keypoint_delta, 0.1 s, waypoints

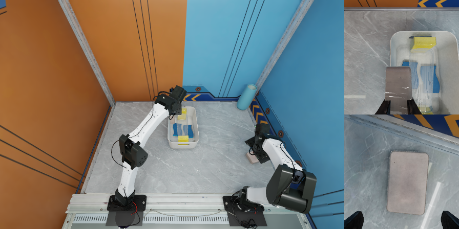R 494 795 361, 36 92 16, 34 4 -94, 94. L -6 638 555, 0 81 58, 100 0 1, 18. Camera 881, -1 77 64, 100 1 0

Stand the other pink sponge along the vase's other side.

R509497503516502496503494482 L500500500496500501505500501
